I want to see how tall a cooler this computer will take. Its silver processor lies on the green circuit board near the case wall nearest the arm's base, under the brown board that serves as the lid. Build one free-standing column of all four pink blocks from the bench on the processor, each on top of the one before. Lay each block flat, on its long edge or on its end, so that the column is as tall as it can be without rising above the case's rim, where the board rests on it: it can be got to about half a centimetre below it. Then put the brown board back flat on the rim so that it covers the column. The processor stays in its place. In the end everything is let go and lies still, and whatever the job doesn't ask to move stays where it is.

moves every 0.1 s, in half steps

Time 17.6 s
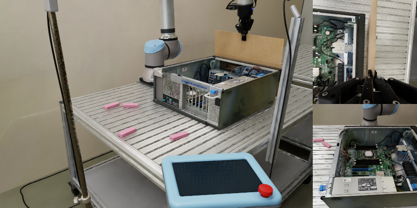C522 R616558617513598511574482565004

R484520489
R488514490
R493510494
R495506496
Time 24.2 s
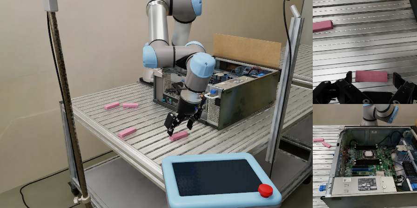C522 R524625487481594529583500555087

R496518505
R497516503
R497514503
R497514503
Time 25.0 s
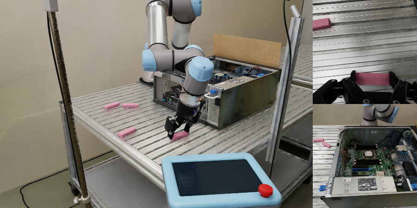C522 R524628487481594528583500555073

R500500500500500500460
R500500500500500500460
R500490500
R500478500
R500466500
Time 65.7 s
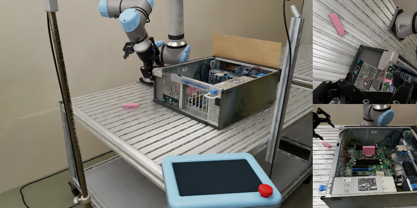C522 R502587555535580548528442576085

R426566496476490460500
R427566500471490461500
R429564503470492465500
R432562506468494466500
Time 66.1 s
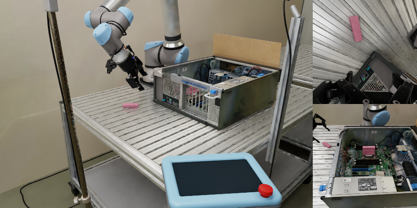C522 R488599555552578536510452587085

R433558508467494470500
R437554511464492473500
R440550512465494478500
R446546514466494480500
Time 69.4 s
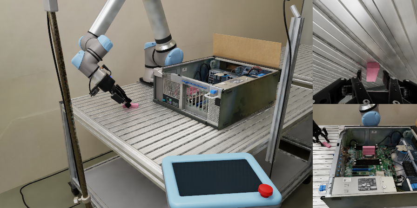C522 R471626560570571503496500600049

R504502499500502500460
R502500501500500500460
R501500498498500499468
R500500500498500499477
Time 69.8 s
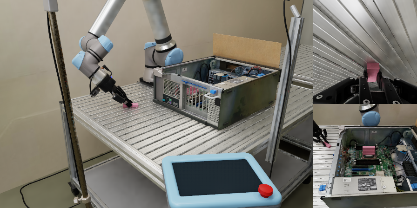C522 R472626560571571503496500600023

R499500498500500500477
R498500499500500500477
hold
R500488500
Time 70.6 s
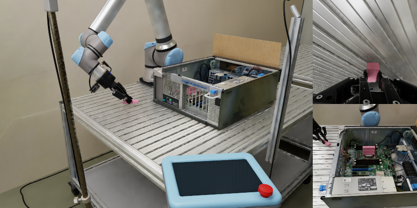C522 R472621560571570502497500600023

R499488498
R499496498
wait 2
R504488495503496503490
R521462483514490508490
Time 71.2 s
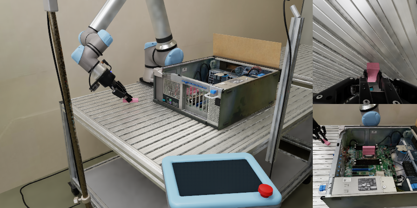C522 R473619560570571505495498600023

R548424468529482516490
R581382456538474527490
R607348457541470539490
R627326469539470546490
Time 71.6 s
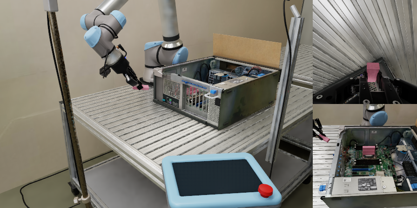C522 R488597553553578532482473595023

R635318486532472550490
R630328503522476548490
R608356516511480541490
R568406517505488526490
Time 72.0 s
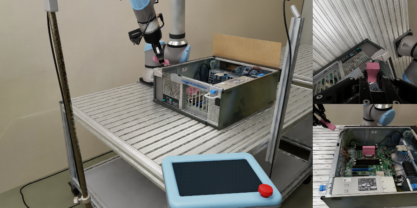C522 R510567553524584549479456587023

R528458510503494513490
R506490502
hold
hold
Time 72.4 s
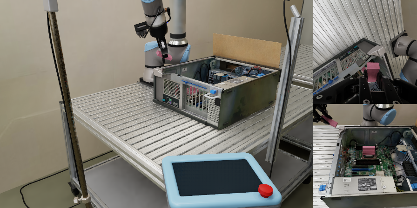C522 R512564554520584550480454586023

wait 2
R502502501
R506504502501502502490
R512506503504506507490
R519512505507508512490
R527516508510510517490
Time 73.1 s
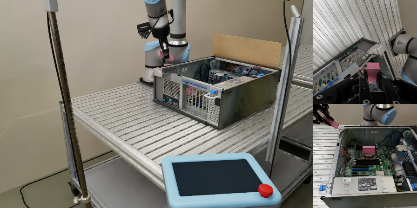C522 R514565554518584551485451586023

R533518509511512520490
R537520510512516524490
R540522513513516529490
R543526516512518532490
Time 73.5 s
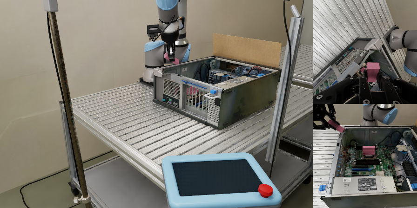C522 R521569556509582556502443582023

R547528517511518534490
R549528518511520536490
R552528521510520540490
R552528523507520543490
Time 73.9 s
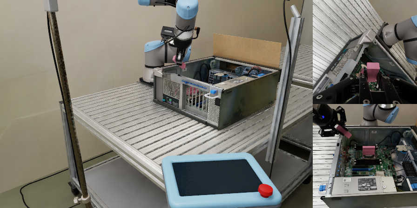C522 R530574559497579561526442577023

R551528525504518545490
R551530527502518544490
R550530529500518544490
R550530529498518545490
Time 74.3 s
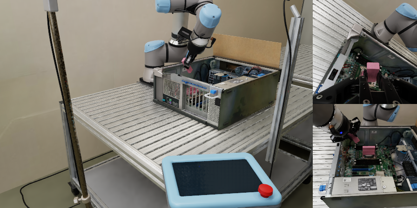C522 R540579564482576563550452572023

R546530527496516545490
R544528529492516543490
R542524528491514541490
R540524528489512539490
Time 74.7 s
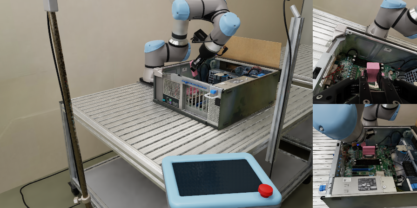C522 R548584569468572562568472568023

R534522526490510535490
R531520523489510532490
R527518522488508528490
R524516519489506524490
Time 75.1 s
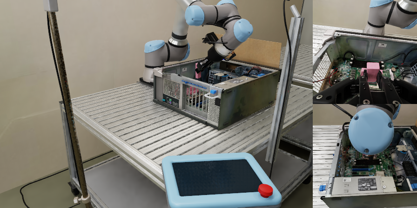C522 R554587573457569559575491565023

R517512515491504518490
R511510511494504513490
R506506508496502507490
R503504505
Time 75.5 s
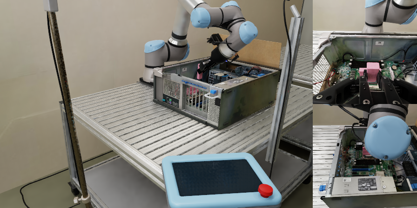C522 R556589575453568557577500564023

hold
hold
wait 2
R494502507
R488506513
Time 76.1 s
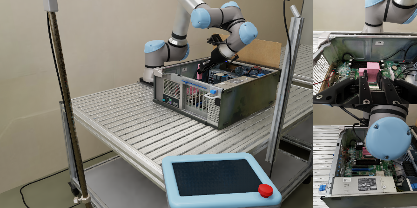C522 R555589576453568557577500564023

R484508518
R482510520
R482508520
R482508520
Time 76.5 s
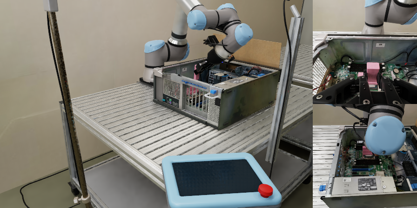C522 R552591580453568557577500564023

R484508518
R484508518
R486510515
R488512513
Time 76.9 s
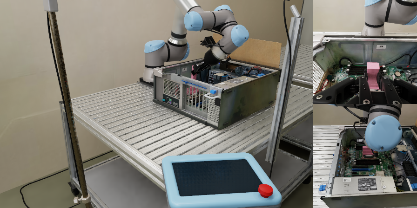C522 R550593583453568557577500564023

R492512508
R497510503
R498508499
R500508500
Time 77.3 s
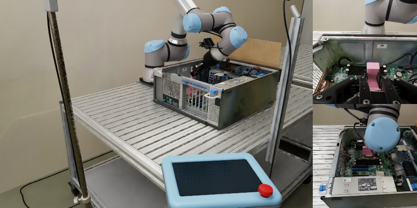C522 R549595584453568557577500564023

R500506500
hold
R500500500502502501526
R500500500500502500526
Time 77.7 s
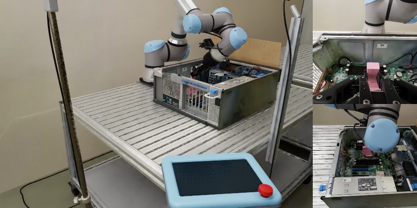C522 R549595584453568557577500564027

R500500500500502500526
R501500498500500500517
R504490493500500500506
R510482486
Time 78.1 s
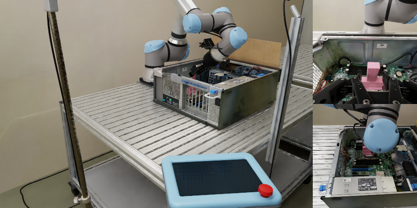C522 R549594583454568557577500563049

R515476483
R511484489
R511484489
R512482487
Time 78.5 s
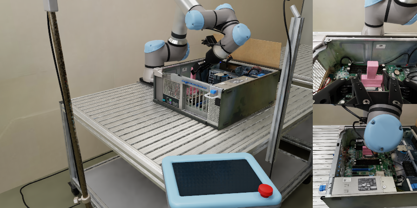C522 R551591580454568557577500563049

R515476483
R510484488
R505492495
hold
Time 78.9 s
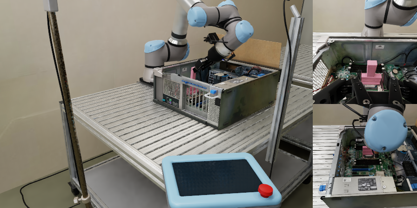C522 R553588579453568557577500563049

hold
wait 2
R530490504491500495500
R604456521466502482500
R698402555437504457500
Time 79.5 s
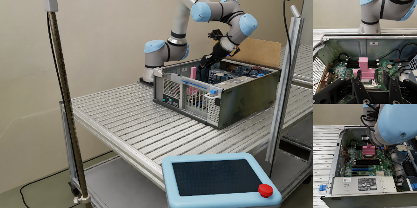C522 R564584581459578548578502563049

R763342605423504433500
R678382583449502451500
R662360610461498446500
R642352629469496441500
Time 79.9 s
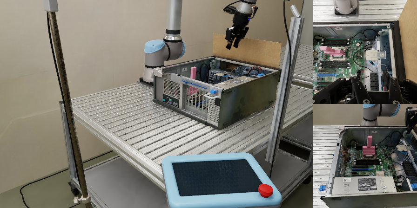C522 R600559599492598518578495562049

R621368617475496449500
R557422572490498470500
R518474524496498491500
R514478518496498493500
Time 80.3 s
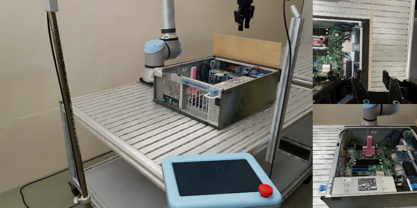C522 R613544612511599509575486564049

hold
hold
hold
hold
R502512501500500500480
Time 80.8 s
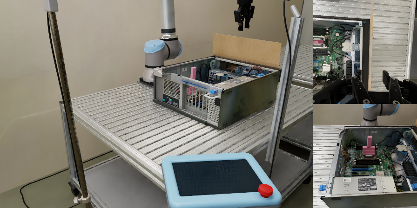C522 R613544612511599509575486564049

R503522503500500500480
R503532503500500500481
R503532503
R503532503
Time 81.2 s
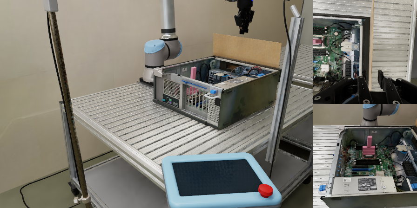C522 R614549613511599509575486564029

R503532505
R503532505
R503532503
R503532503
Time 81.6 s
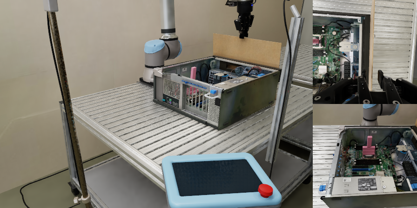C522 R614554613511599509575486564029

R503532503
R501520502
R501518502
R501520502
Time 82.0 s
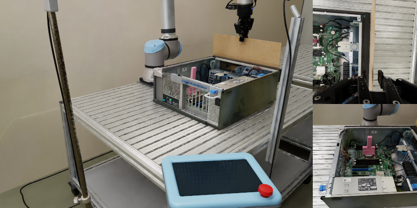C522 R615558613511599509575486564029

R501522502
R501516502
R501512502
R501514502
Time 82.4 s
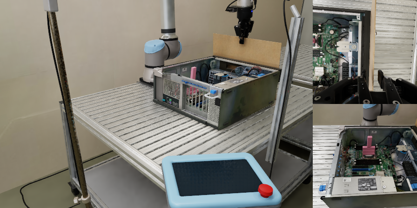C522 R615561614511599509575486564029

R501514502
R499510502502500501471
R499504502502500501471
R499502502502500501472
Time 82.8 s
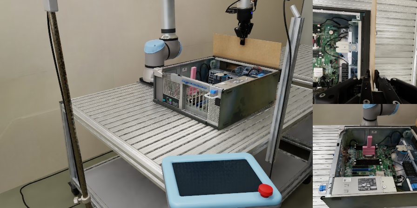C522 R615562614511599510575486564008

R500500500500500500487
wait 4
R503488503
R507478506
R508474508
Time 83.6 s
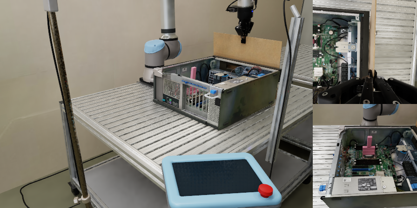C522 R616560615511599510575486564004

R508474508
R510472507
R509474507
R505486504
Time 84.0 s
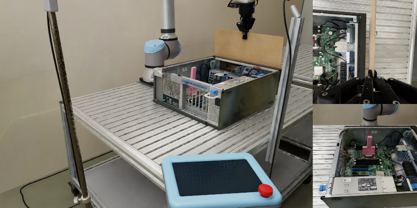C522 R617556616511599510575486564004

R501496502
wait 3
R498498499502500499497
R489496501508496500497
R477492502517494499497
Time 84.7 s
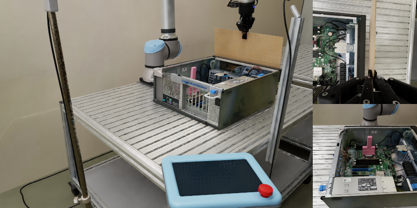C522 R616555616511599513574483565004

R467484505526490497497
R461474506533490493497
R458460509541488489497
R458448509545490481497
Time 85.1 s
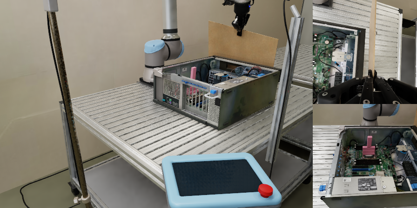C522 R609550618514593535569465564004

R462434508545494473497
R470422504545500467497
R476408497542504460497
R484400489538508454497
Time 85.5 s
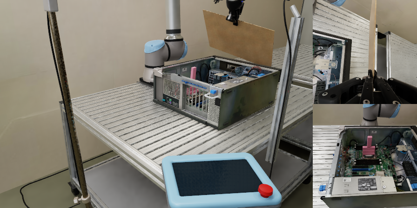C522 R604536618532574560558435550004

R489396478532514453497
R496398470526520453497
R496404462521522456497
R497412460513522460497
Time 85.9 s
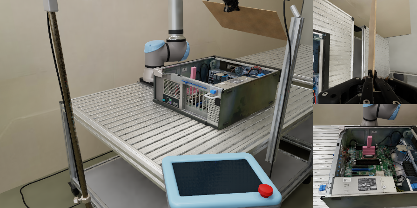C522 R602518612558550564540414532004

R496426462509520467497
R498444468505518476497
R500466479502512486497
R498486491500506494497
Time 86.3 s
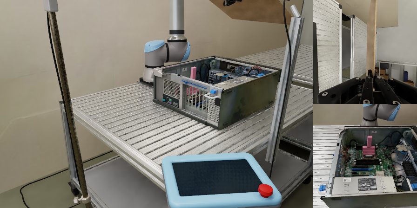C522 R602509607570540560531408525004

R499496498
hold
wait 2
R497506489
R487522457504500501497
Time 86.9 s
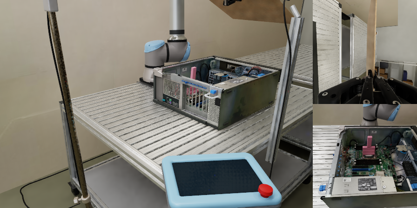C522 R602509606570539559530408525004

R467548410506500500497
R443576368511500499497
R418600340511498497497
R391620326516498494497
